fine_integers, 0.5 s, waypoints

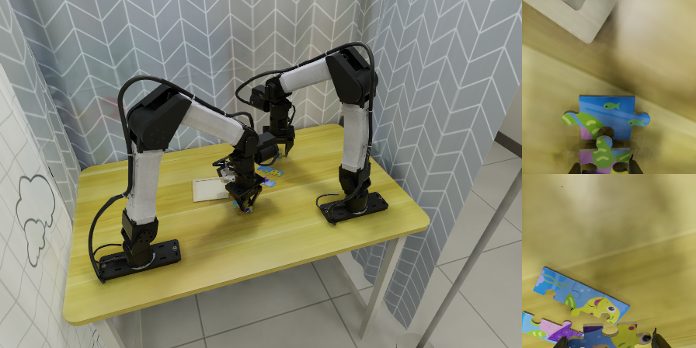R 259 -160 66, -1 0 -100, -29 -96 1, 49. L 100 -4 19, 1 -2 -100, 46 -89 2, 28. Camera -637 188 752, 74 -24 -63, -31 -95 0
25856,-15952,6584,31035,-4540,-126,4875,10043,-392,1948,30317,7368,13,2836

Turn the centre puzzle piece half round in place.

25844,-15951,6565,31037,-4540,-129,4702,10351,-848,2588,30112,7317,110,2646
